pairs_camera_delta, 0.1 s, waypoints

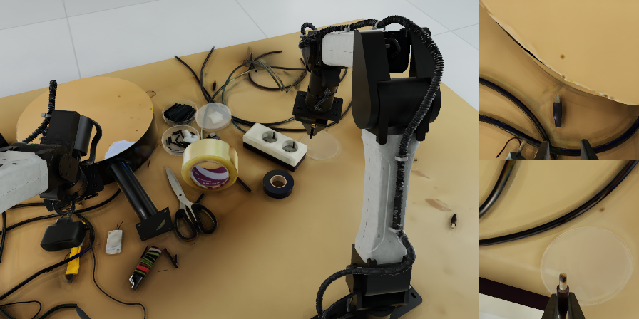R 171 -69 920, 1 57 82, 97 20 -15, 8. L -328 65 787, -26 23 94, 87 -37 33, 26. Camera 691, 1 -67 -75

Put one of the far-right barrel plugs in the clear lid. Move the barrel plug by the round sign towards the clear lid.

R: position x=+4 y=-1 z=+7 rotation rx=+0.0 ry=+1.0 rz=-0.3 grip=-3 | L: position x=-3 y=+6 z=+7 rotation rx=-1.2 ry=+0.0 rz=+0.3 grip=+1
